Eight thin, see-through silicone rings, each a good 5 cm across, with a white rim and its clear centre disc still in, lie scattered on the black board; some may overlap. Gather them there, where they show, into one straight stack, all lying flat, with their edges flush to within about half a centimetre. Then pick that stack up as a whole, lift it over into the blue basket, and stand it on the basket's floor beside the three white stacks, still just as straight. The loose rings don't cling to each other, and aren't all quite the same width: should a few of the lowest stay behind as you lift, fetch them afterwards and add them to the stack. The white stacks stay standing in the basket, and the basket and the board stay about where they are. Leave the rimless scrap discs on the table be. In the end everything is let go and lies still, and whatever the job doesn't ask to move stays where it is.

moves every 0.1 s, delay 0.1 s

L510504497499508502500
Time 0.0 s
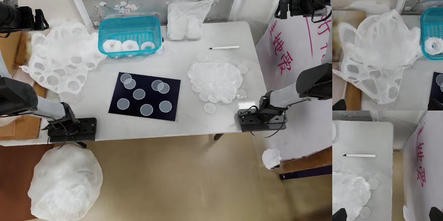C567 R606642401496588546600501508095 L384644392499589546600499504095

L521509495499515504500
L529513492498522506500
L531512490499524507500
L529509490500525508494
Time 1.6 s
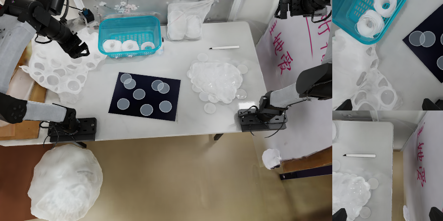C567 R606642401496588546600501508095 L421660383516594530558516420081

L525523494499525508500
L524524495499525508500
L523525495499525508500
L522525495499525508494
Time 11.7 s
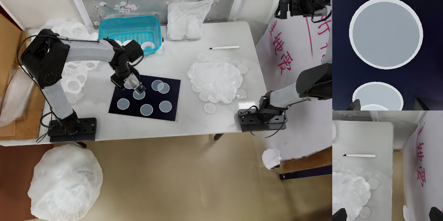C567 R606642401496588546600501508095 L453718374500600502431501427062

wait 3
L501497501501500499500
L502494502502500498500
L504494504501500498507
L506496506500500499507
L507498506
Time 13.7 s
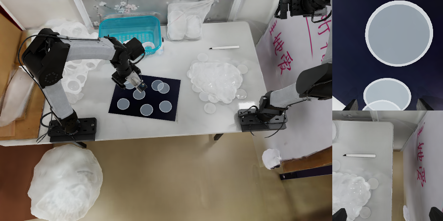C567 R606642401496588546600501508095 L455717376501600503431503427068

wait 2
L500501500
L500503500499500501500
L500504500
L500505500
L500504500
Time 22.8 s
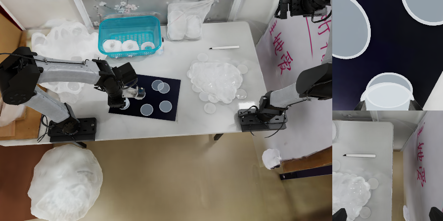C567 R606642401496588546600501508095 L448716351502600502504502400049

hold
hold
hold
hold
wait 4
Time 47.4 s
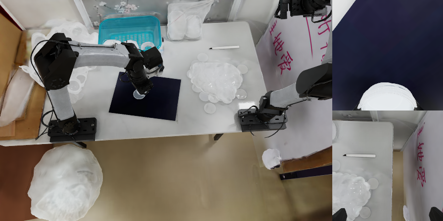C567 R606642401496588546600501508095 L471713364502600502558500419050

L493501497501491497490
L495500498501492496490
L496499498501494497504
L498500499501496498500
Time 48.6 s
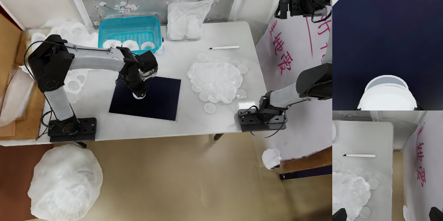C567 R606642401496588546600501508095 L467715363503600502567500426050

L498504498499500501490
L498504498
L498504498499500501504
L498504498
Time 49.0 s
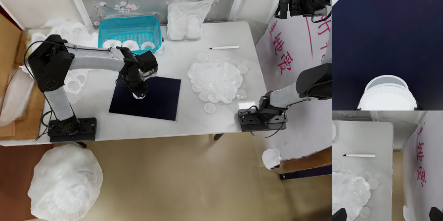C567 R606642401496588546600501508095 L467715363502600502567500426050

L498504498499500501490
L499503499
L500501500500500500504
hold
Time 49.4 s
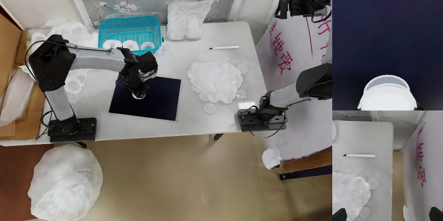C567 R606642401496588546600501508095 L466716362501600501567500426050

L501499500500500500490
hold
L501501500500500500515
L501503501500500500515
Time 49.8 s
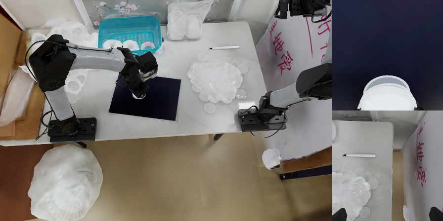C567 R606642401496588546600501508095 L466717362501600501567500426052

L501504501500500500511
L501505501
L501505501
L500505501500500501500
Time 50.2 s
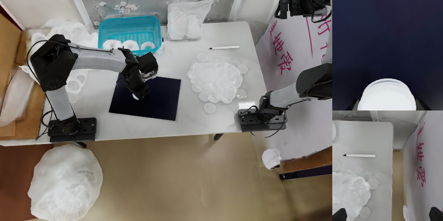C567 R606642401496588546600501508095 L466718362501600501567500426064

L500505500
L499505500500500502500
L500500500500500500500
hold
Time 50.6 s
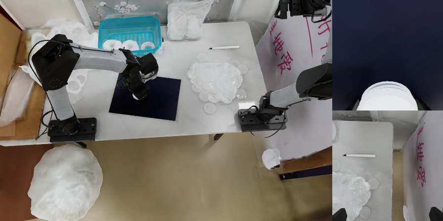C567 R606642401496588546600501508095 L466719362501600501567500426064

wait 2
L500500500500500500481
L500500500500500500481
L500500500500500500490
hold
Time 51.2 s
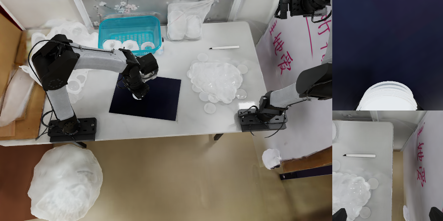C567 R606642401496588546600501508095 L466719362500600501567500426050

hold
hold
L500499500500500500529
L500497500500500500529
L499490501500500501517
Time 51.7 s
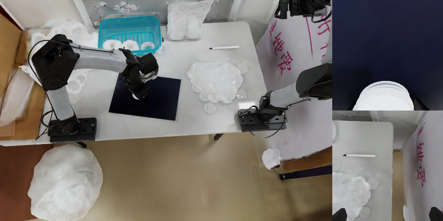C567 R606642401496588546600501508095 L467719362501600500567499426070

L499483501500500502500
L499483501500521502500
L502484503501542500500
L502488503501560500500
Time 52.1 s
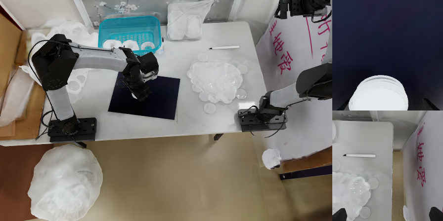C567 R606642401496588546600501508095 L466717361499600498561499421078

L502490503501569499500
L503490503501573499500
L503491504501576498500
L503491504502577498500
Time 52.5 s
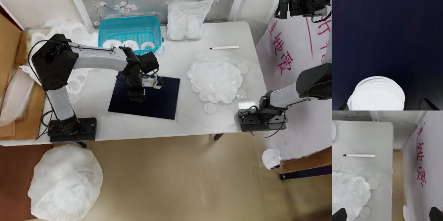C567 R606642401496588546600501508095 L466717361498600498505498400078

L504491504502578498500
L504492504499557493500
L505492503496536488500
L506493502492519484500
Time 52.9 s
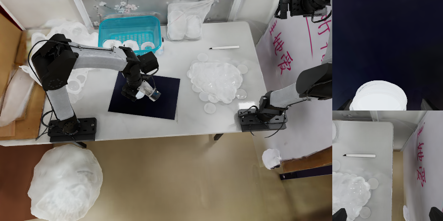C567 R606642401496588546600501508095 L465717362499600497445497417078

L506493499490511481500
L510493497490508479500
L513495496490506479500
L514494496493505483500
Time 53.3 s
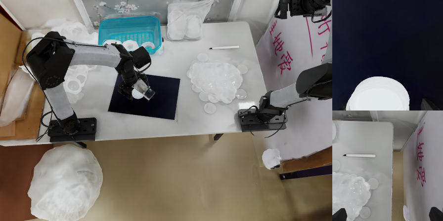C567 R606642401496588546600501508095 L464718363511599488438497422078

L513493496496505488500
L511493495498504492500
L508493496498504494500
L506493496499503495500
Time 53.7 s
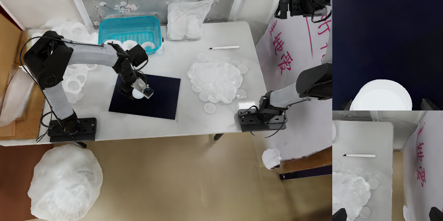C567 R606642401496588546600501508095 L466718363520597484436500423078

L505493497499503496500
L504493497499502496500
L504493497499502496500
L504493497499502496500
L504493498499502496500
L504493498499502497500
L504493498500502497500
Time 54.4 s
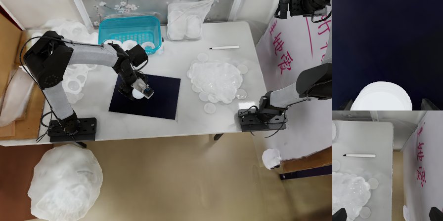C567 R606642401496588546600501508095 L466718362521596483435500424078

L504493498500502497500
L504493498500502497500
L504493498500502497500
L504493498500502497500
L504493498500502497500
L504493498500502497500
L503494499
L502497499
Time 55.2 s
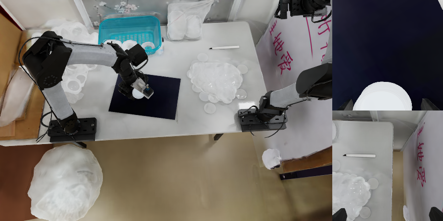C567 R606642401496588546600501508095 L467717362522596483435502424078

hold
hold
L500501501499499500494
L500503502499499500494
L500505503498498500500
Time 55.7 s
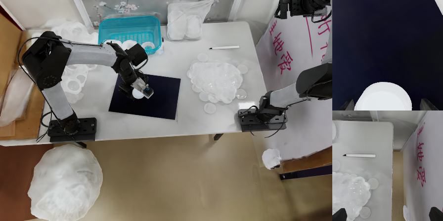C567 R606642401496588546600501508095 L467717362523596483434502425075

L500507504
L499508504498498501500
L498510502498498502500
L498512501497499502500
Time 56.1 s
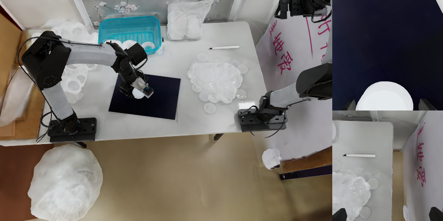C567 R606642401496588546600501508095 L467717363524596482435502424073

L497512501497499502500
L497512500497499503500
L497512500498499503500
L497512499498499503500
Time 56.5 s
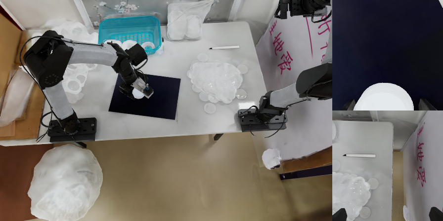C567 R606642401496588546600501508095 L467718362523595481435501424073

L497512500498499503500
L496513499497499504500
L500500500500500500500
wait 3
L500501500500500500473
L500501500500500500473
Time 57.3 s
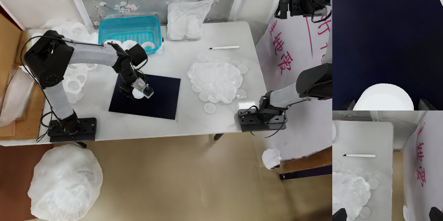C567 R606642401496588546600501508095 L467718362523595481435501424067

L500501500500500500486
hold
hold
hold
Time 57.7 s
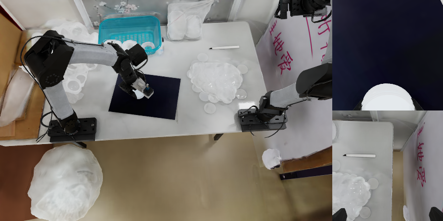C567 R606642401496588546600501508095 L467718362523595481435501424050

L500501500500500500514
L500501500500500500507
hold
hold
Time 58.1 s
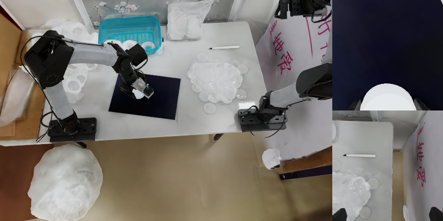C567 R606642401496588546600501508095 L467718363523595481435501424059

hold
hold
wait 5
L499500499500500501486
L499500499500500501486
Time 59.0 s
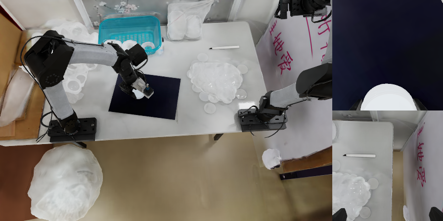C567 R606642401496588546600501508095 L467718363523595481435501424054

L499500500500500501493
L499500500500500501494
L499500500500500501494
L499500500500500501494
L499482503500496501504
L499464505500492501500
L499455511500485500500
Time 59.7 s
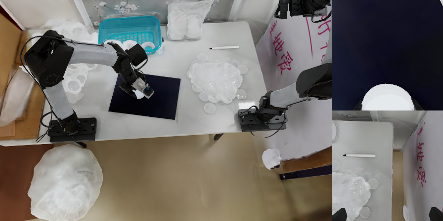C567 R606642401496588546600501508095 L467718362523595481435500424050

L501453518501477499500
L498460523500472500500
L496467524499470502500
L496469527499469502500
